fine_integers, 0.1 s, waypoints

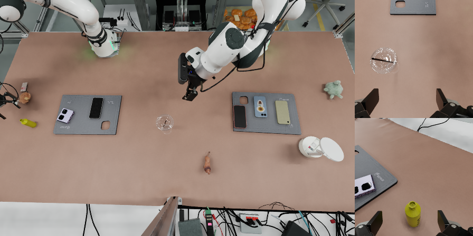R 545 -924 130, 53 56 -64, 73 -69 1, 89. L 480 48 312, 1 -42 -91, -100 -2 0, 89. Camera 885 49 1048, -34 -3 -94, -3 100 -3
54492,-92400,12958,-23669,-10262,-11099,8891,47975,4844,31192,19980,-19662,4410,8940

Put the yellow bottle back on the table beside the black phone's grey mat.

done
